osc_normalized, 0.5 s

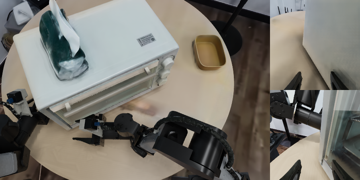R 200 171 82, 8 99 -9, 100 -8 3, 55. L 321 312 70, 92 -20 -33, -13 -97 22, 51. Camera 58 -3 730, 40 -4 -92, -5 -100 2

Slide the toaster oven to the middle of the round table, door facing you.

[0.044, 0.012, 0.008, 0.001, 0.001, -0.042, -0.19, 0.042, 0.008, 0.017, 0.026, -0.031, -0.002, -0.21]
